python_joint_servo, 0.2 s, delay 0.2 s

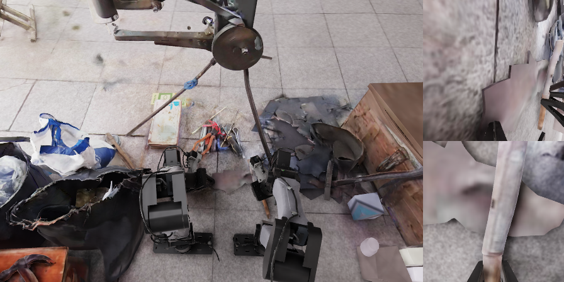R joints -11 63 28 -42 -11 -34, 191 -133 23, 25 16 -95, 42 -91 -5, 17. L joints 9 84 25 -20 51 -4, 221 45 17, 25 -74 -62, 3 -64 77, 0. Camera -154 39 933, 52 1 -86, 3 -100 0
right.servo_j([-0.190, 1.092, 0.494, -0.739, -0.194, -0.593])
right.gripper.move(0.017)
left.servo_j([0.165, 1.461, 0.435, -0.342, 0.891, -0.068])
left.gripper.move(0.000)

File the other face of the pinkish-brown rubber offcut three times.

right.servo_j([0.026, 1.022, 0.462, -0.784, -0.163, -0.444])
right.gripper.move(0.000)
left.servo_j([0.162, 1.477, 0.408, -0.370, 0.773, -0.071])
